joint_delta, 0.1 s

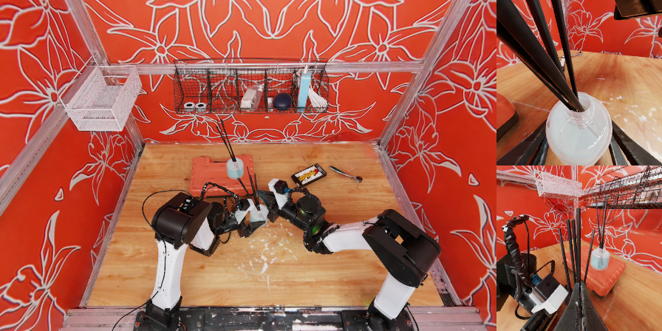R joints 40 102 40 60 -11 0, 346 30 175, 63 78 -3, 78 -63 0, 2. L joints -24 124 34 76 43 10, 342 34 40, 40 -90 -18, -92 -40 0, 68. Camera -130 69 877, 65 0 -76, 0 -100 0

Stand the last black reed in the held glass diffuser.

R500514491524501501498 L501497501490494499492
